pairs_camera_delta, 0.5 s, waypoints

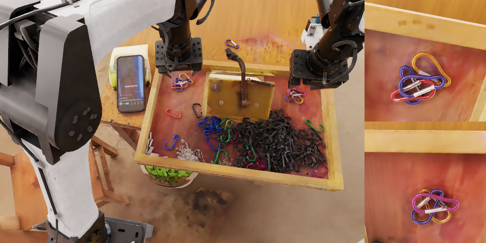R 280 -86 547, 8 31 95, 99 10 -11, 48. L -2 -124 591, 7 33 94, 100 -5 -6, 52. Camera 558, -8 -40 -91

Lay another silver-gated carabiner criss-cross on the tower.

R: position x=+2 y=+7 z=-2 rotation rx=-0.8 ry=+0.8 rz=+0.4 grip=+1 | L: position x=+0 y=+0 z=+0 rotation rx=-0.1 ry=+0.0 rz=+0.0 grip=-1
